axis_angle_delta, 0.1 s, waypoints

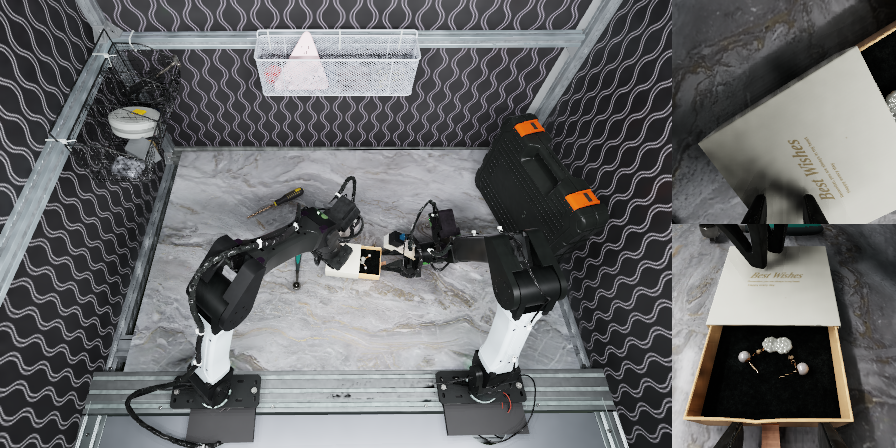R 321 -112 30, 9 85 -53, 99 -11 -1, 42. L 322 31 49, 18 -13 -98, -62 -78 -1, 23. Camera -109 36 947, 51 -1 -86, -2 -100 0

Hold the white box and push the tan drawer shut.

right position: 0.4 4.7 -0.4; rotation: -0.67 0.11 -0.73 1.0; gripper: 4.2
left position: 0.5 -0.3 -0.8; rotation: -0.50 -0.54 0.67 1.4; gripper: 2.4
